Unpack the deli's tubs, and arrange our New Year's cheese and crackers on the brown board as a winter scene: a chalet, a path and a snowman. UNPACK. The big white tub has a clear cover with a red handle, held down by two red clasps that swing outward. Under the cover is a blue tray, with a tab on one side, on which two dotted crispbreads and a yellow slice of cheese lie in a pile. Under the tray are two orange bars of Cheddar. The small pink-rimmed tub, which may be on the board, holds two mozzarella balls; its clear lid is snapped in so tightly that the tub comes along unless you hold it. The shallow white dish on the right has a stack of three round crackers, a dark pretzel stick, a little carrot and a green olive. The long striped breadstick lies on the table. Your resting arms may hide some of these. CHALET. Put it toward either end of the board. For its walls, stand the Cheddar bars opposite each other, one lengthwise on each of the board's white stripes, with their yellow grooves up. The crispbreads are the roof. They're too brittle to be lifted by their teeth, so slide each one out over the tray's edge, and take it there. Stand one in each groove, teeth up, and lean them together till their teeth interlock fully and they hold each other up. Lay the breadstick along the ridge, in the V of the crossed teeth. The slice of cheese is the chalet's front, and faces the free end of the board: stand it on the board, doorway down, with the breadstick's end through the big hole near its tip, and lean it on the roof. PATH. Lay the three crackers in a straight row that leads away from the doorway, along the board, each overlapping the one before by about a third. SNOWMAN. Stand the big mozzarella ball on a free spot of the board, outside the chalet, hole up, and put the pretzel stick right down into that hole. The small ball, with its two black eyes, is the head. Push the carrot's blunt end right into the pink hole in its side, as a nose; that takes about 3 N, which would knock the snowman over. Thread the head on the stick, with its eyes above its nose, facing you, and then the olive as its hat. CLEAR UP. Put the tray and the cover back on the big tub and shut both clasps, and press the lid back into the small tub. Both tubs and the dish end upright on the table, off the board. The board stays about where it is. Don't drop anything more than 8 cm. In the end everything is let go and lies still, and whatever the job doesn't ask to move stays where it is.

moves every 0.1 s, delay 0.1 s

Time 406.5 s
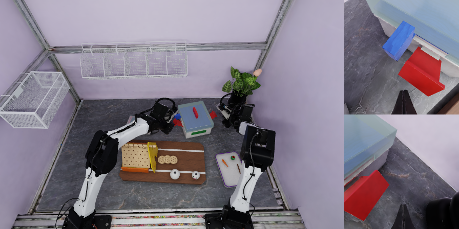C551 R572705418458550576569464562000 L498709398537579550577505436000

R494501502
R494502502
R494502501
R495501501
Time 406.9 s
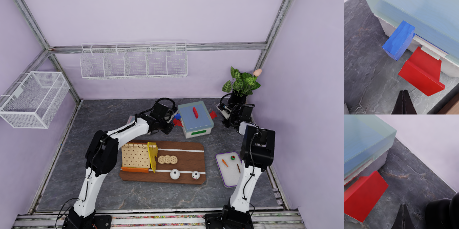C551 R571706419458549576569463562000 L498709398537579550576505436000

R496500500
hold
hold
hold
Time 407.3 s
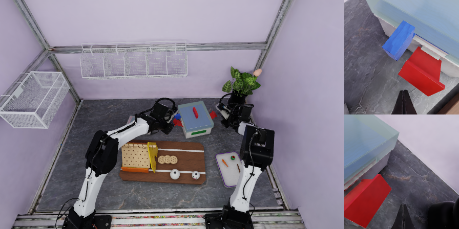C551 R570706419456548576569464563000 L498709398537579550576505436000

hold
R496498500 L501506497499500501500
R492495500501500499500 L502514493497500503500
R489495499 L505511494497500502500
R489493498 L508508496497500502500
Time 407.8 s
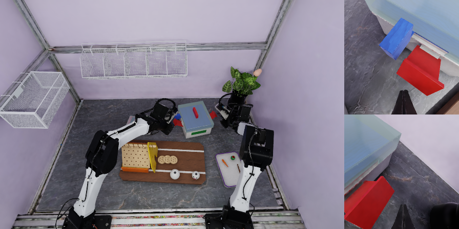C551 R568706419455548575569465564000 L499710397536579549576505435000

R493488499501501499500 L508504499497500502500
R495484499 L507499503
R493481498 L507494504
R491479498 L507492504
